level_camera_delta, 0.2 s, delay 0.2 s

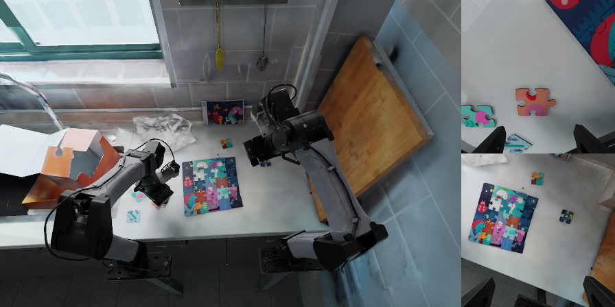R 99 620 414, -19 90 40, 91 1 41, 91. L -252 862 371, 0 100 -1, 80 0 -61, 70. Camera 919, 1 84 54, 100 -1 0

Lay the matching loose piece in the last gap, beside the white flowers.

R500500500500500500501 L496533501500503500499
